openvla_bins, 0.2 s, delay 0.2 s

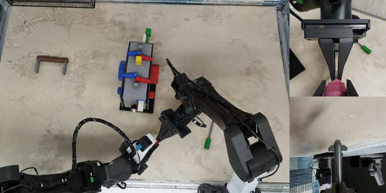R 51 138 918, -60 68 43, 63 73 -27, 6. L 22 149 879, 72 -43 54, 63 73 -26, 24. Camera 1002, 1 -30 -95

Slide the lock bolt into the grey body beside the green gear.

129 126 128 128 128 128 68 128 128 128 128 128 128 0
